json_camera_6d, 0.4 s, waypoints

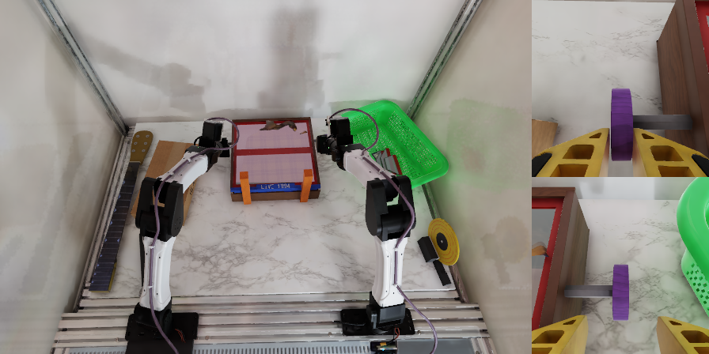R 230 -129 1126, -3 -26 96, 100 -4 2, 44. L -176 -121 1145, 0 -26 97, 100 -2 -1, 12. Camera 986, -1 -52 -85
{"right": {"position": [0.230, -0.129, 1.126], "rotation": [-0.039, -0.964, -0.263, 0.999, -0.045, 0.015], "gripper": 0.044}, "left": {"position": [-0.176, -0.121, 1.145], "rotation": [-0.020, -0.965, -0.260, 1.000, -0.018, -0.009], "gripper": 0.012}}

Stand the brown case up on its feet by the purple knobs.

{"right": {"position": [0.231, -0.134, 1.148], "rotation": [-0.040, -0.964, -0.261, 0.999, -0.045, 0.014], "gripper": 0.044}, "left": {"position": [-0.176, -0.121, 1.145], "rotation": [-0.020, -0.965, -0.260, 1.000, -0.018, -0.009], "gripper": 0.000}}
